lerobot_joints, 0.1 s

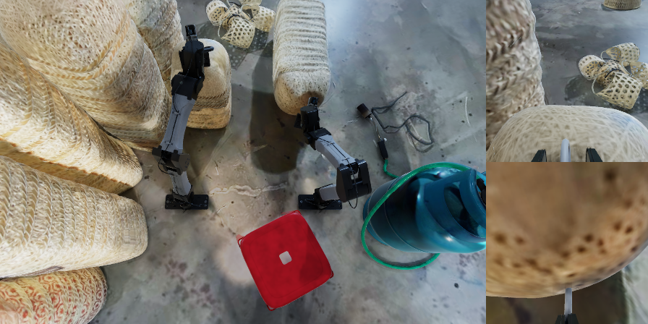R joints 18 80 47 -9 17 24, 384 -236 137, 77 -6 -64, -17 -98 -11, 4. L joints -17 104 127 -43 -24 -7, 502 230 445, 94 14 -31, 14 -99 -3, 28. Camera -218 49 1237, 32 0 -95, 0 -100 0
{"right_j1.pos": 18.3, "right_j2.pos": 80.3, "right_j3.pos": 46.9, "right_j4.pos": -8.6, "right_j5.pos": 17.3, "right_j6.pos": 23.5, "right_grip.pos": 4, "left_j1.pos": -16.7, "left_j2.pos": 104.4, "left_j3.pos": 127.1, "left_j4.pos": -42.6, "left_j5.pos": -24.0, "left_j6.pos": -6.8, "left_grip.pos": 30}

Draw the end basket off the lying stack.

{"right_j1.pos": 18.8, "right_j2.pos": 80.3, "right_j3.pos": 46.4, "right_j4.pos": -7.3, "right_j5.pos": 18.7, "right_j6.pos": 25.2, "right_grip.pos": 0, "left_j1.pos": -16.7, "left_j2.pos": 104.6, "left_j3.pos": 127.6, "left_j4.pos": -41.3, "left_j5.pos": -24.1, "left_j6.pos": -6.9, "left_grip.pos": 31}
